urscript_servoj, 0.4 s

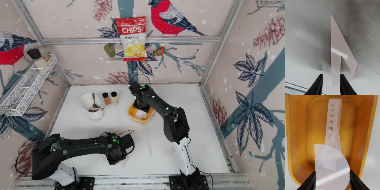R joints 33 126 117 -68 11 56, 418 -69 107, 27 -3 -96, -40 -91 -8, 55. L joints -63 92 52 -49 -1 -92, 121 79 25, 0 -1 -100, 49 -87 1, 28. Camera -130 -65 892, 65 0 -76, -1 -100 -1
servoj([0.5813, 2.1991, 2.0347, -1.1804, 0.1883, 0.9755]) # right
rq_move(96) # right
servoj([-1.0921, 1.5977, 0.9004, -0.8582, -0.0105, -1.6019]) # left
rq_move(175) # left

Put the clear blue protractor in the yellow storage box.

servoj([0.5609, 2.4979, 2.3563, -1.2938, 0.1969, 1.0283]) # right
rq_move(210) # right
servoj([-1.0879, 1.6571, 0.8632, -0.7617, -0.0078, -1.5997]) # left
